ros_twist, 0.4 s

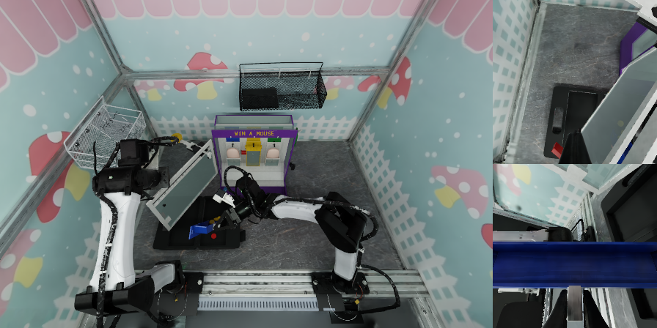R 158 146 154, -46 85 -27, 45 -4 -89, 12. L 270 334 304, 57 7 -82, 11 -99 -1, 0. Camera -126 37 881, 62 1 -78, 0 -100 -1

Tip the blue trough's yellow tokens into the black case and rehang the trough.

right_twist: {linear: {x: 0.025, y: 0.001, z: 0.002}, angular: {x: 0.00, y: 0.25, z: 0.00}}
right_gripper: {position: 0.000}
left_twist: {linear: {x: 0.000, y: 0.000, z: 0.000}, angular: {x: 0.00, y: 0.00, z: 0.00}}
left_gripper: {position: 0.000}
